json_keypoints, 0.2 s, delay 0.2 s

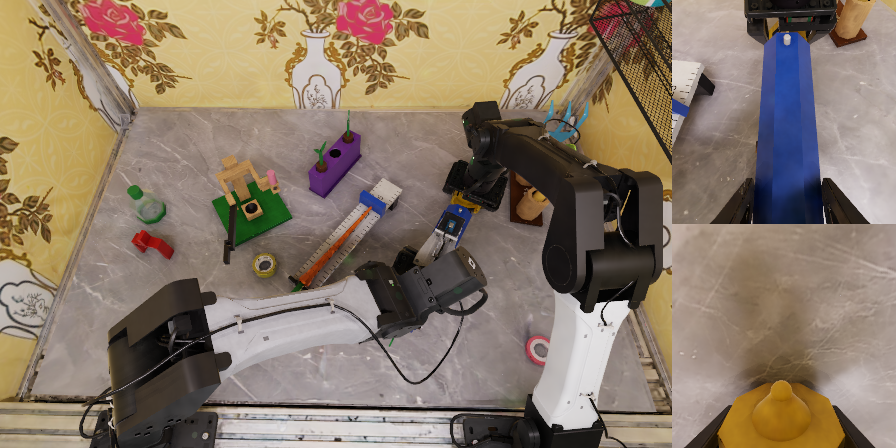R 461 -272 31, 16 -7 -98, -45 -89 -1, 62. L 270 -157 112, 62 -36 -70, -51 -86 0, 48. Camera 10 -9 726, 49 3 -87, 2 -100 -2
{"right": {"points": [441.7, -263.3, 149.3, 479.8, -235.4, 31.7, 442.9, -308.5, 30.9]}, "left": {"points": [195.9, -113.3, 196.2, 252.6, -186.2, 112.5, 286.9, -127.8, 112.2]}}

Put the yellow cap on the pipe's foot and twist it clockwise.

{"right": {"points": [441.8, -263.2, 149.3, 470.8, -253.5, 31.5, 452.1, -290.4, 31.1]}, "left": {"points": [197.6, -114.5, 184.3, 265.3, -166.1, 99.0, 276.8, -146.2, 99.2]}}
